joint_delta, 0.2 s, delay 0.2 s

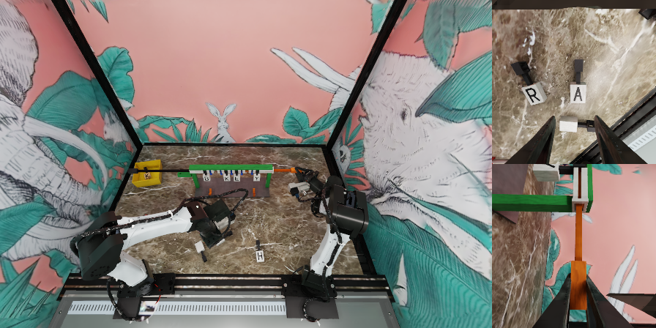R joints -17 112 41 71 -57 -90, 445 -301 160, 78 63 -1, 1 0 100, 18. L joints -59 90 56 -48 -1 0, 167 66 72, 8 -11 -99, -82 -57 -1, 56. Camera -118 -55 897, 63 -1 -78, 0 -100 1

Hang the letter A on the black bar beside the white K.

R500500500500500500497 L493523502521500503499
